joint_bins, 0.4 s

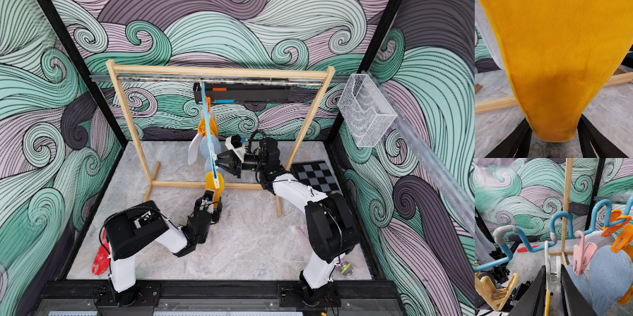R joints 22 98 66 32 -61 1, 357 11 303, 10 99 0, 99 -10 -1, 17. L joints -53 112 31 64 -42 -5, 334 42 84, 96 -18 -21, -20 -97 -10, 59. Camera -129 -61 880, 65 0 -76, 0 -100 0

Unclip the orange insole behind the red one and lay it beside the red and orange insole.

128 128 129 128 128 128 42 138 57 111 35 148 103 155
